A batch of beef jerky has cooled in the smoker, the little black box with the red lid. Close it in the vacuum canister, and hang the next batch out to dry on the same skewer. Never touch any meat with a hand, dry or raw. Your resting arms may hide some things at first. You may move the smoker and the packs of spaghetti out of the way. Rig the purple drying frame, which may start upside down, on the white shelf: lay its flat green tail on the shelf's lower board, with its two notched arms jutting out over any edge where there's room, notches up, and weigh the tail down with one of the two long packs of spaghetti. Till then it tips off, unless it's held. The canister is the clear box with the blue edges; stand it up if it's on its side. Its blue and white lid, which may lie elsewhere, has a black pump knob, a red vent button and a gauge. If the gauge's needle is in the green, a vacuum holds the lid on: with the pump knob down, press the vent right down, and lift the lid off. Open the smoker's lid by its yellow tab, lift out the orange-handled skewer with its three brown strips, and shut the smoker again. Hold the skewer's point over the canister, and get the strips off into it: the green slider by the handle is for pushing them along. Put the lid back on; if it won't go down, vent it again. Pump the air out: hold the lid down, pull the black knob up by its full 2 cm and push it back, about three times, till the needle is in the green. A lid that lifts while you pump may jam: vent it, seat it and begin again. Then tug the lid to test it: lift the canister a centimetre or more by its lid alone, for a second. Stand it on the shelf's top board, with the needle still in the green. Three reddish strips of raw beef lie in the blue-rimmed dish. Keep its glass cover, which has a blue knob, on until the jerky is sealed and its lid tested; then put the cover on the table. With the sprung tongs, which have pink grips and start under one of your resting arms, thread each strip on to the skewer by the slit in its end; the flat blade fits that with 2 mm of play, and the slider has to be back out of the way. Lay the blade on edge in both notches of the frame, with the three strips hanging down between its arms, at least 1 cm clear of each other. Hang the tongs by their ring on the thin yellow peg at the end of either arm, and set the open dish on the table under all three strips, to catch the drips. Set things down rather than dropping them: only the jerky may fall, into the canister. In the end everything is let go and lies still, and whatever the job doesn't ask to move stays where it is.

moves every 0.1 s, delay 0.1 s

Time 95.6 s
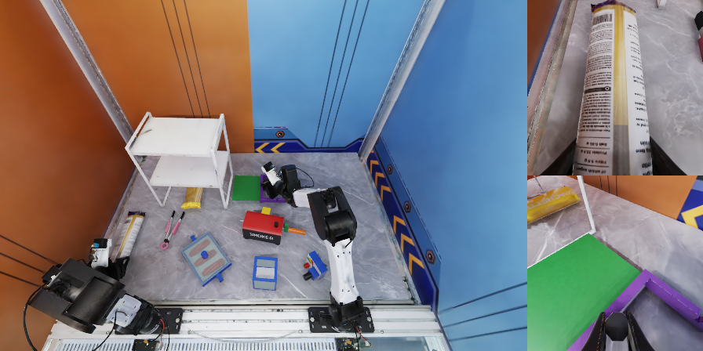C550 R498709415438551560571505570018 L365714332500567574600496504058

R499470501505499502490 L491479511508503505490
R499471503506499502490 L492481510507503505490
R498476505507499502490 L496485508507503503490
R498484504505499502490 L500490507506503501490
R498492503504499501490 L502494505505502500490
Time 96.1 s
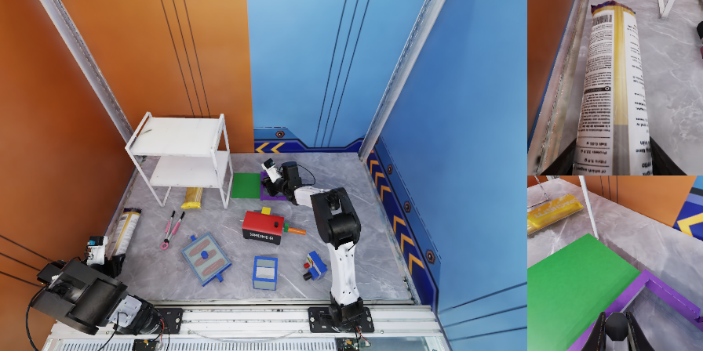C550 R498702415438550560571504570018 L363710333498565576600500503058

R498496503 L501497503503501500490
R498496503 L499498502
R498497503
R498498502
R499499502
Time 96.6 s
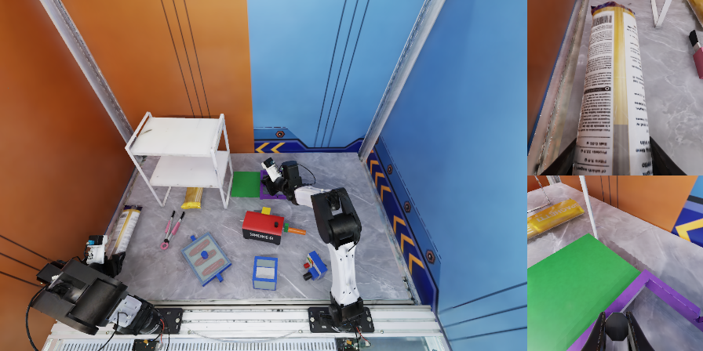C550 R498701415437548561571503570018 L363709334499562578600499502058

hold
R500502501
R500503500
R500503500
R500504500
R500504500
R500504500
R500503500
R502497495 L506497499499501500490
R504491491 L512492498498502500490
R507479483498501499490 L517489497497503500490
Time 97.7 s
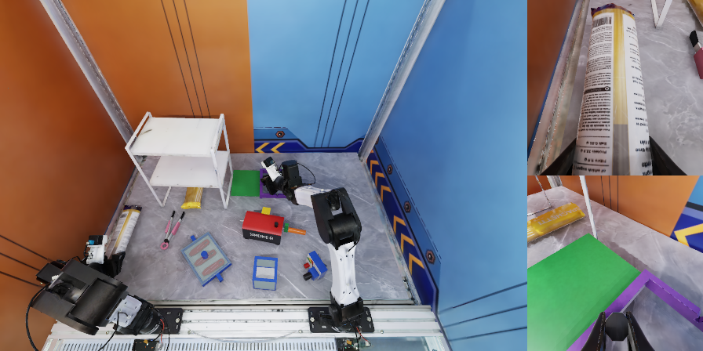C550 R498700416437547562571502571018 L363708335499562579600500502058

R510468475 L520487496496503499490
R510470475 L515493495495502498490
R511470475498502499490 L514495494494502498490
R511476474496502498490 L514495494494502499490
R511481471492502497490 L518490493493503500490
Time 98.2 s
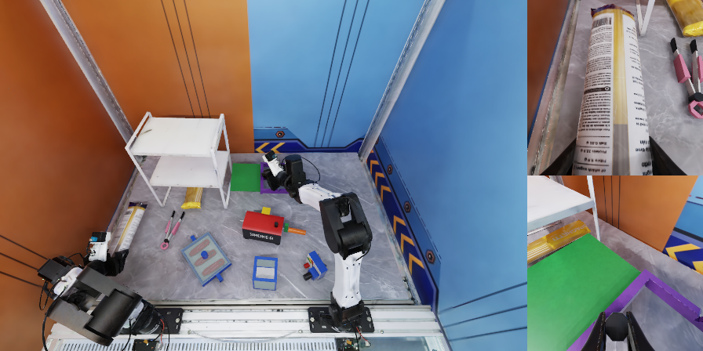C550 R499685412436543564571500571018 L369703335502562578600499497058

R511478473492503496490 L521486492492504501490
R508475480492503496490 L522485491491505502490
R506474488493504496490 L524486490490505501490
R501475500494504497490 L526486488489506501490
R497477506495504497490 L527486488489506501490
